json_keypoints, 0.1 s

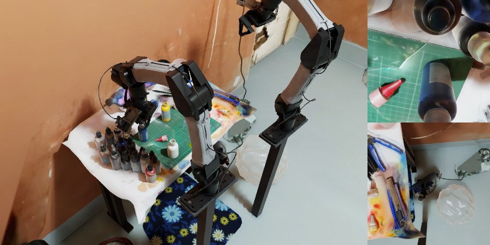R 269 -255 302, 44 0 -90, 0 -100 0, 92. L 320 236 100, -2 -1 -100, 95 32 -2, 38. Camera -404 688 1018, 50 -45 -74, -67 -74 0
{"right": {"points": [215.8, -255.5, 409.6, 269.0, -199.2, 302.1, 268.6, -311.4, 301.7]}, "left": {"points": [322.0, 236.8, 219.6, 347.4, 245.5, 99.1, 292.3, 226.8, 100.2]}}

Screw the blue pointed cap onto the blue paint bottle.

{"right": {"points": [215.8, -255.4, 409.7, 269.1, -199.1, 302.4, 268.8, -311.3, 302.0]}, "left": {"points": [321.5, 236.7, 218.4, 348.9, 245.5, 98.3, 293.5, 226.6, 98.6]}}
